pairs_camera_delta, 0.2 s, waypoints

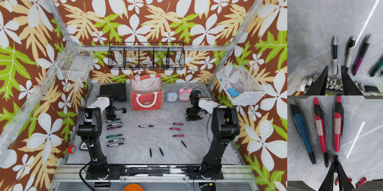R 359 186 973, 0 63 78, 21 76 -61, 9. L -237 179 967, 0 63 78, 24 75 -61, 27. Camera 901, 0 -62 -78

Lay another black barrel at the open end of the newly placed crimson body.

R: position x=+4 y=+4 z=+3 rotation rx=+0.0 ry=+0.1 rz=+0.1 grip=-7 | L: position x=-1 y=+7 z=+11 rotation rx=+0.0 ry=-0.1 rz=-0.1 grip=+1
